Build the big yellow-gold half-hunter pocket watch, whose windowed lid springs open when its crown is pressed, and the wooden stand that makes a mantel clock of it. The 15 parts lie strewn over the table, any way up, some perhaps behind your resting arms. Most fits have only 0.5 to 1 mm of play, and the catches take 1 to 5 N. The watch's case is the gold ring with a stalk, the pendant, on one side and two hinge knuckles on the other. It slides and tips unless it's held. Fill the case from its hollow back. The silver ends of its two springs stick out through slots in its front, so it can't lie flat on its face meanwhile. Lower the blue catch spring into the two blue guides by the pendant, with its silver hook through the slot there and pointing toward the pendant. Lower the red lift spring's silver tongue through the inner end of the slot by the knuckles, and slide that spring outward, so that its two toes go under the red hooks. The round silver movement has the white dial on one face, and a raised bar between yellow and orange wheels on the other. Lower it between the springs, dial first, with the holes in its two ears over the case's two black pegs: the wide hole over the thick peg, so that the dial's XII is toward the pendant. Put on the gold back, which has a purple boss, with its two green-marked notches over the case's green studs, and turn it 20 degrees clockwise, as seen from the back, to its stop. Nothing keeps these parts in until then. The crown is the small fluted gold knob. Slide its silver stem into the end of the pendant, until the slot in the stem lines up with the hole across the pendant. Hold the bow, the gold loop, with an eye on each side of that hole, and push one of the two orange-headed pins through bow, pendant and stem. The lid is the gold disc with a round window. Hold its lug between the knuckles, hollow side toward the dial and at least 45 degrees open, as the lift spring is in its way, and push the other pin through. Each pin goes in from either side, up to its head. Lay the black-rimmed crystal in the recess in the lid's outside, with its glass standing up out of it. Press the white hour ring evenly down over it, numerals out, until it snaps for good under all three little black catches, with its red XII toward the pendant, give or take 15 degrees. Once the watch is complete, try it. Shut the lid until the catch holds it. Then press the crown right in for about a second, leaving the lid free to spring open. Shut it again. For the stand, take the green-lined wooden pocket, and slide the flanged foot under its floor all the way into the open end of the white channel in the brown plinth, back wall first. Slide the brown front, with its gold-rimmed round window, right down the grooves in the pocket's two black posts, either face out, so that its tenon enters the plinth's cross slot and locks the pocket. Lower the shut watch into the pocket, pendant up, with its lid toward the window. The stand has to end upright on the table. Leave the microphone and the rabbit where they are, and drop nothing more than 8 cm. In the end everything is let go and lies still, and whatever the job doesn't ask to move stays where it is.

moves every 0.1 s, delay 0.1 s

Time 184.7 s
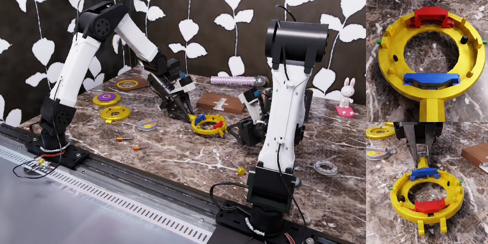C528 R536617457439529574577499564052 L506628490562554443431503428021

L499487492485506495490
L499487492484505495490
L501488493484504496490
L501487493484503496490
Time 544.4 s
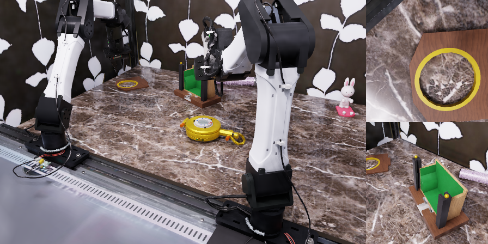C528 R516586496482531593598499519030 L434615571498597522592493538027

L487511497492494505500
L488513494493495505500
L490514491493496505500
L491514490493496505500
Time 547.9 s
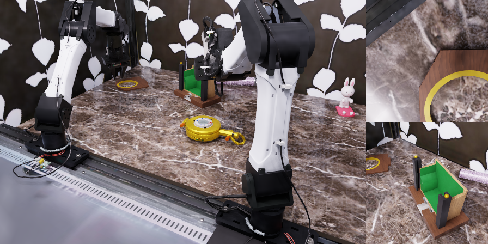C528 R516586496482531593598499519030 L431624574493598520590497544027

L498526493495500501500
L497526493495501501500
L497525493495501501500
L497522493495500501500
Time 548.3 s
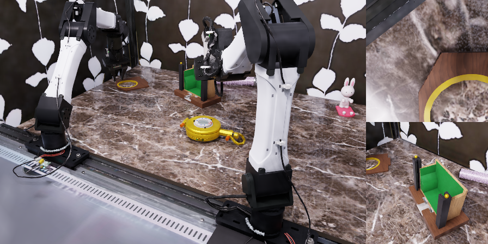C528 R516586496482531593598499519030 L431626574493598520590497544027

L498520493496500500500
L498518493496501500500
L498517493496500500500
L498514494496500500500
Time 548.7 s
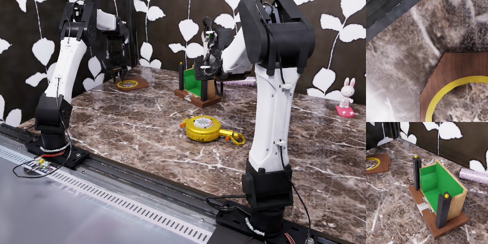C528 R516586496482531593598499519030 L431628574493598519590498544027

L499513495497501500500
L499511495497501500500
L500507497
hold
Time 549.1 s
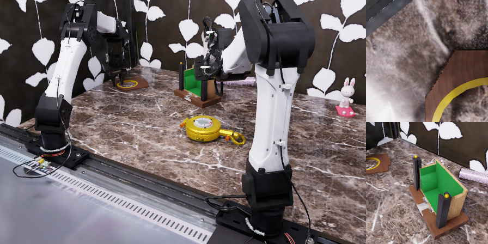C528 R516586496482531593598499519030 L430631572493598516590499544027

hold
L500497501
L500497501
L500497501
L500497501
L500497501
L500497501
L500497501
L500497501
L500498501
L500498501
L500497501
L500498501
hold
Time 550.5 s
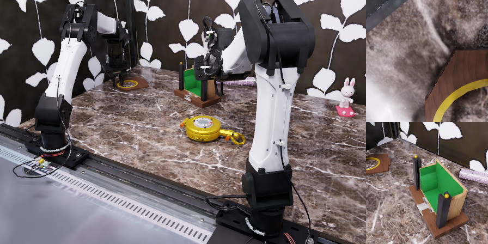C528 R516586496482531593598499519030 L430632572493599516590499543027

hold
hold
L500499500500500500472
L500499500500500500472
L500499500500500500489
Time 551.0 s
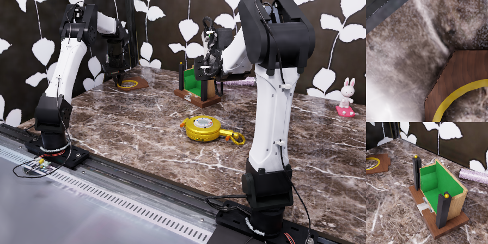C528 R516586496482531593598499519030 L430632572493599516590499543011

L500499500500500500489
L500499500500500500489
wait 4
R501501501 L500497501
R502501502 L501494501501500500490
R502501502 L501487501503500500490
R502501502 L500482500504500499490
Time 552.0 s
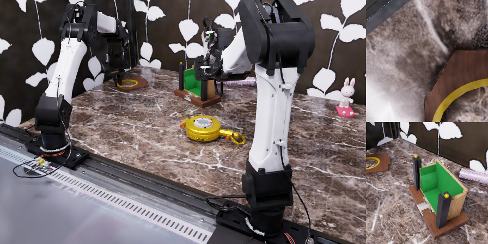C528 R516586496482531593598499519030 L430631572493599515590499543011

R502500502 L501477503507502501490
R501499502 L502472507511504502490
R501499501 L502470511514506504490
R500498501 L503471514515508505490
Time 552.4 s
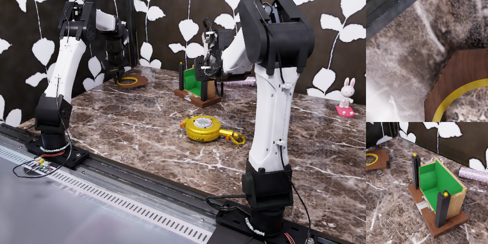C528 R517587496483532593598499519030 L430628573493598519591498542011

R500498501 L507471509517512507490
R500498501 L510470503518515510490
R500498501 L514468498519518511490
R499497501 L516463501522519512490
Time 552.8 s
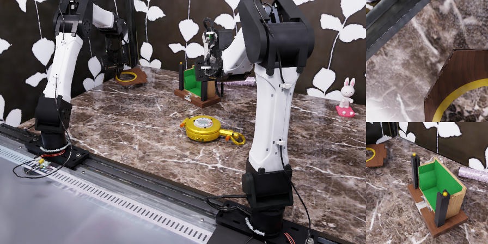C528 R517587496483532593598499519030 L430623572490595530595500532011

R499498501 L514461505523519511490
R499497501 L511462505524519512490
R499497501 L511463506524519512490
R499497501 L512463504524519512490
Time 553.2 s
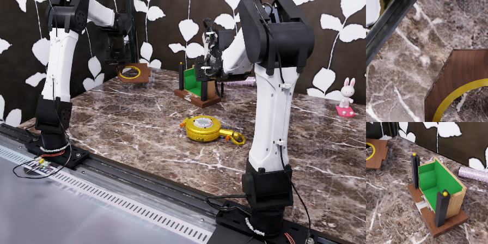C528 R517587496483532593598499519030 L434615569489588547599506513011

R499497501 L514462505524519511490
R500497501 L515460505524519511490
R500498500 L514459504525519511490
R500498500 L515459503525519510490
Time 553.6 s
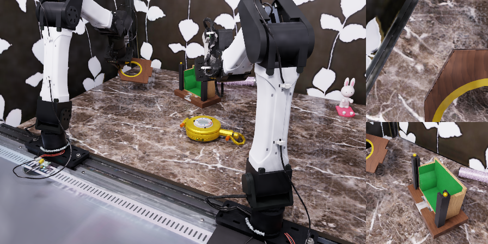C528 R517587496482531593598499519030 L437609567491578562599516494011

L515459502525519510490
L516458502525519510490
L517457501525519510490
L517457500525519509490
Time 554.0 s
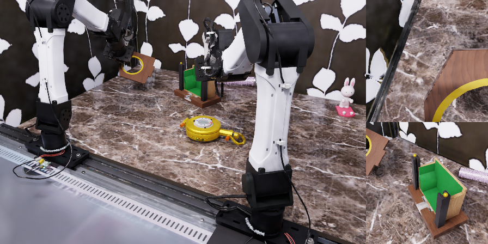C528 R517587496482531593598499519030 L439602565497566575594529479011

L514464502521514506490
L514466501519514505490
L515468500518514504490
L516470497517514504490
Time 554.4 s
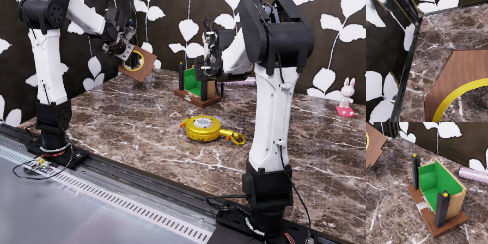C528 R517587496482531593598499519030 L441596564502555583587541471011

L515472498515511501490
L514473499514510500490
L513474499514509500490
L512475497514510501490
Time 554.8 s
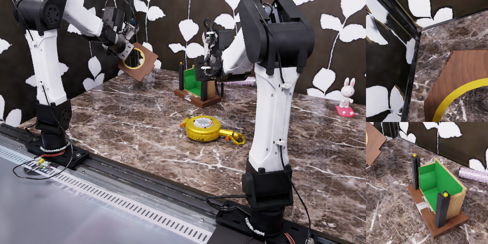C528 R517587496482531593598499519030 L443592563507549587581547466011

L512474497514510501490
L512473497514510501490
L511475498512508499490
L509478498511506498490
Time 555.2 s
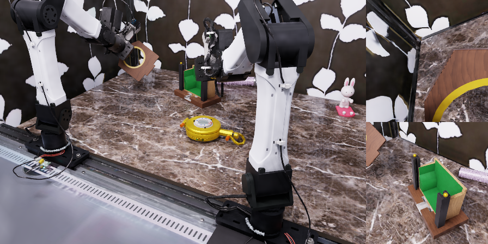C528 R517587496482531593598499519030 L444590562512545589577553463011

L508482499509504497490
L508484498508503497490
L507484498507503497490
L507485499507502496490
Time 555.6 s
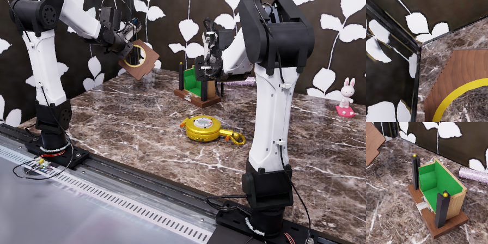C528 R517587496482531593598499519030 L445589562514542590575554463011

L506485499506502496490
L505488500505501497490
L503492501504501498490
L502497501
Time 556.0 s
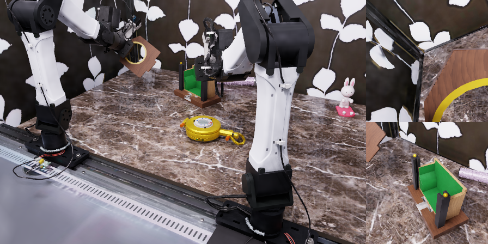C528 R517587496482531593598499519030 L446585562516537591576554464011

hold
L500502500
L500503500
L499503500
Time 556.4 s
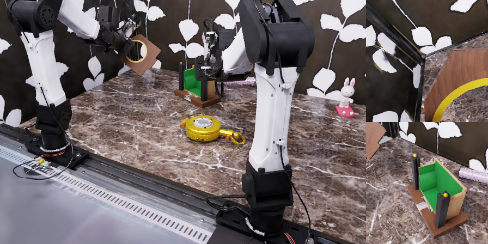C528 R517587496482531593598499519030 L446584562517535592576554465011

L499503500
L500503500
L500503500
L500503500
L500503500
L500503500
L500503500
L500503500
L500502500
L500502500
L500502500
L500502500
L502496496503505503490
L505489493508510507490
L508482490513515510490
L511469490518518510490
L516458490522519509490
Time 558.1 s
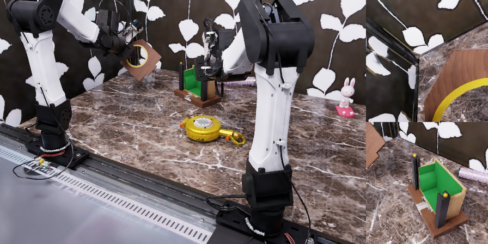C528 R517587496482531593598499519030 L448587559523536591569560459011

L518455490524519509490
L524459488524518510490
L529464486524518511490
L535467483523518511490
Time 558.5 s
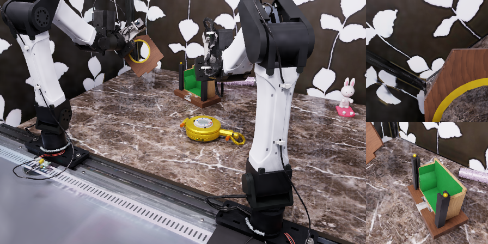C528 R517587496482531593598499519030 L453580556536523590556572459011

L540468480523519511490
L541469480523519510490
L541471480522519510490
L541475480521519511490
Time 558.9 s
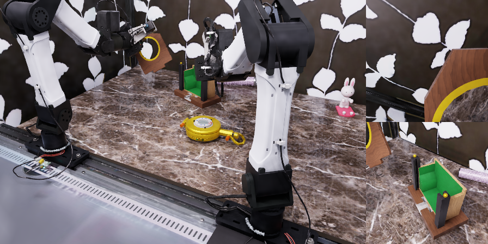C528 R517587496482531593598499519030 L466575551552512585540584463011

L542480480521519511490
L542482481520519512490
L543482482520519511490
L543477483521519511490
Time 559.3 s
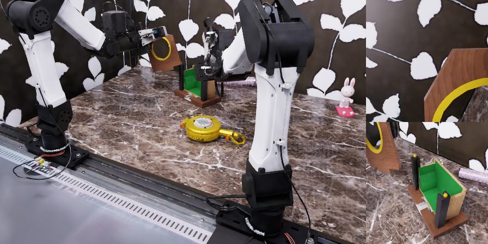C528 R517587496482531593598499519030 L479573544567507574523593470011

L543473484522519510490
L543474483522519510490
L541477483521518509490
L530483488516514507490
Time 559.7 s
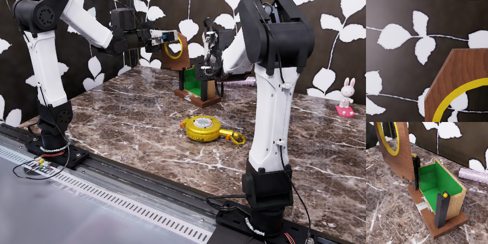C528 R517587496482531593598499519030 L492569538579503561508598484011

L526486492513511506490
L523487496511509505490
L523487497509507504490
L521489500507506502490
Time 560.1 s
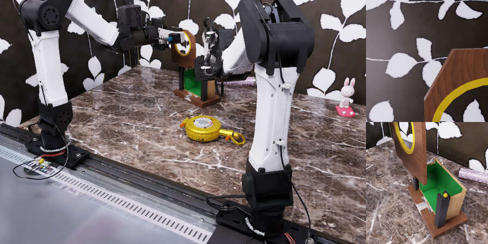C528 R517587496482531593598499519030 L500566535586501551502600495011

L517491503505504501490
L513492506503502501490
L511492506503501500490
L508491504
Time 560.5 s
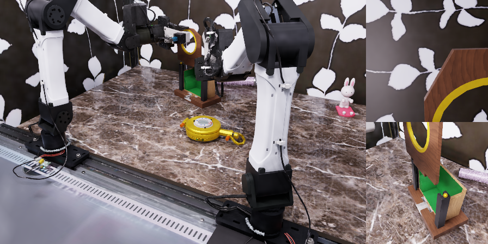C528 R517587496482531593598499519030 L505565535588501548500600498011

L508494505
L507497506
L508498507
L507496506
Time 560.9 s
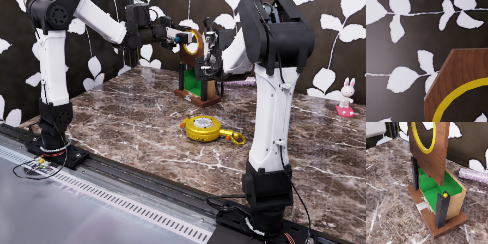C528 R517587496482531593598499519030 L507566536588502547500600497011

L505491505503500499490
L503487504504500498490
L502485504504500498490
L502487504504500498490
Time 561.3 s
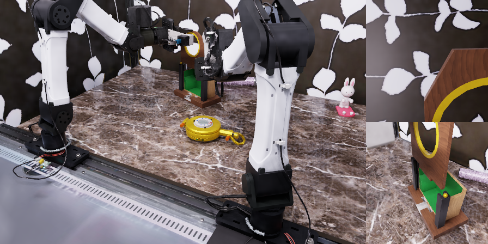C528 R517587496482531593598499519030 L508567536588503547499600497011

L501487504504500498490
L501490503503500499490
L500495502
hold
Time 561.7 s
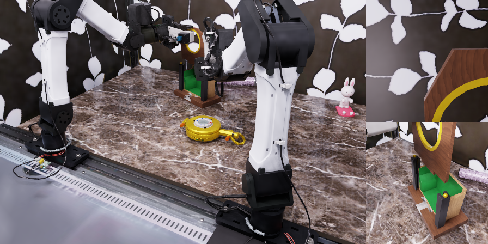C528 R517587496482531593598499519030 L508564537588500547500600499011

hold
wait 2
L500503499501500500490
L499506498502500501490
L499509497503500502490
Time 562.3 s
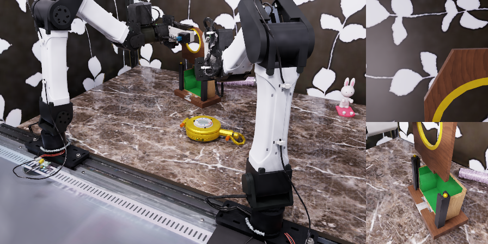C528 R517587496482531593598499519030 L509564537588500547500600501011

L498512496503500502490
L497513496
L497517495501500503490
L497517495501500503490
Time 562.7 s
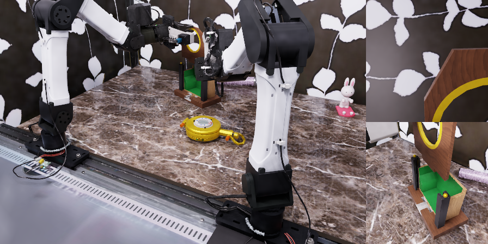C528 R517587496482531593598499519030 L508564537588498547500600505011

L497515496501500503490
L497513496
L498512497
L498511497
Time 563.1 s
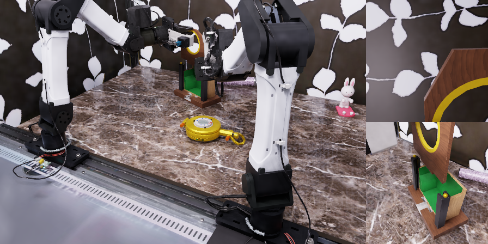C528 R517587496482531593598499519030 L508566536588498547498600507011

L498511497
L498511497
L498510497
L499505498
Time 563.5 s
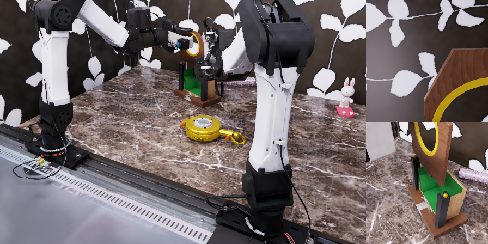C528 R517587496482531593598499519030 L508568536588500547497600506011

hold
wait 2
L500501500
L501503500499500500490
L501504500
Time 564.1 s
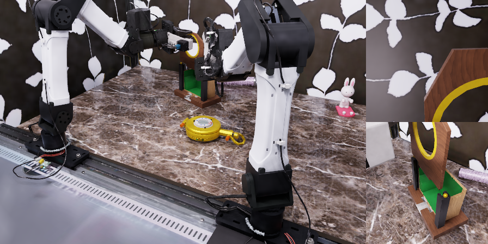C528 R517587496482531593598499519030 L508569536588500547497600506011

L501506501498500501490
L502507501
L502508501
L503508501
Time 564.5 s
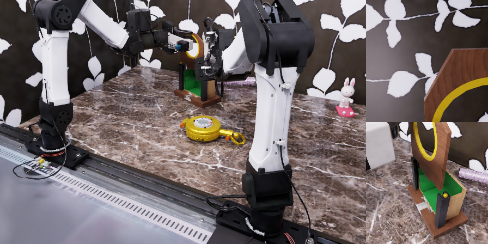C528 R517587496482531593598499519030 L508569536589501546497600505011

L503507501
L503505501
L502504501
L502504502
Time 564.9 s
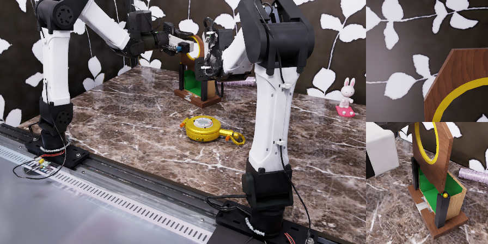C528 R517587496482531593598499519030 L509571535589501546496600505011

L502504502
L503504502498499501490
L503504502
L503504502
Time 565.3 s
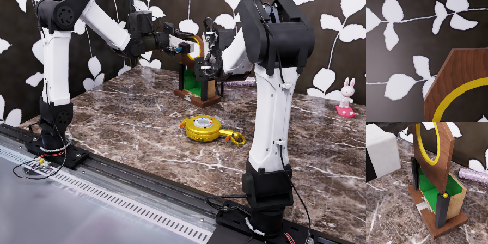C528 R517587496482531593598499519030 L509571535589501546496600505011

L503505503
L504505503
L504505503
L504505503
L504503503
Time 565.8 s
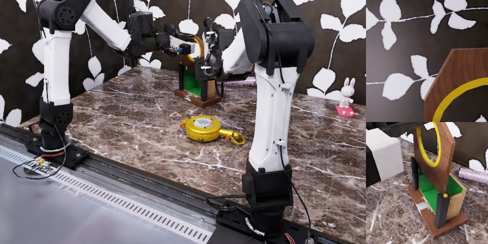C528 R517587496482531593598499519030 L509572535589501546496600505011

L505503503
L505504503
L503504504497499501490
L502505506497499501490
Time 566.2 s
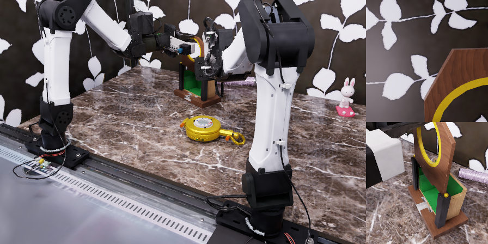C528 R517587496482531593598499519030 L509572536589501546496600505011

L501505506497499501490
L501506506496499501490
L500506506496499501490
L500507506496499500490
L500507506496499500490
L500508505495499500490
L499508505495499500490
L499509505495499500490
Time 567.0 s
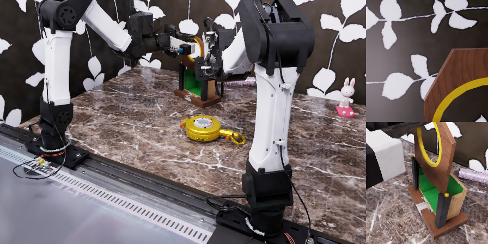C528 R517587496482531593598499519030 L509572536589501546497600505011

L499509505495499500490
L499508504495500501490
L500508503496500501490
L500508503496500501490
L500508504496500501490
L500508503496500501490
L500508503496500501490
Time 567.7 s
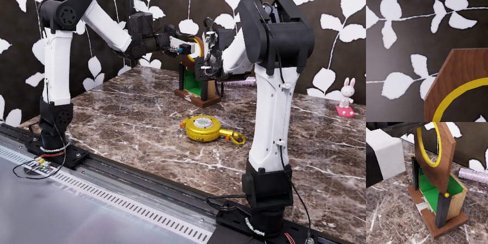C528 R517587496482531593598499519030 L509572536589500546497600504011

L500508503496500501490
L500508503496500501490
L500508502497499502490
L499508501497499502490
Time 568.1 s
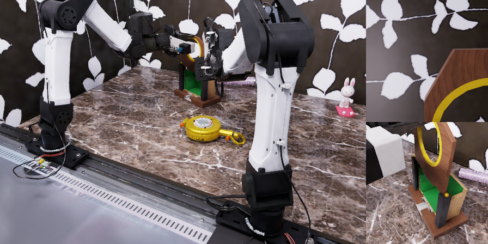C528 R517587496482531593598499519030 L509572536589501546498600503011

L499506501
L499495499
L499495498
L499495498
